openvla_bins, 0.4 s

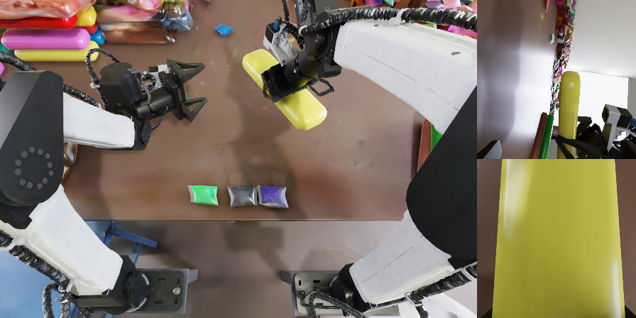R 98 -176 540, -24 0 97, 87 -44 22, 69. L -93 -184 547, 78 -49 39, 6 -56 -82, 94. Camera 549, 0 -42 -91

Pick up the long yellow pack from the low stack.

106 123 133 127 123 116 76 133 127 133 128 137 124 255
